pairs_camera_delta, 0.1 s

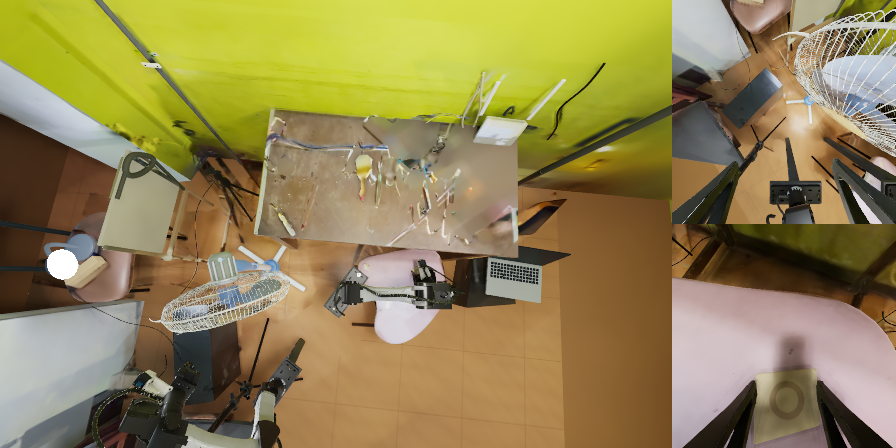R 420 238 1458, -17 -41 89, 95 -31 3, 61. L -480 476 878, -35 -10 93, 58 -80 14, 93. Camera 1254, 0 -17 -98

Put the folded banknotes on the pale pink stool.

R: position x=-3 y=+0 z=-2 rotation rx=+0.6 ry=-0.9 rz=+0.4 grip=-3 | L: position x=+0 y=+0 z=+0
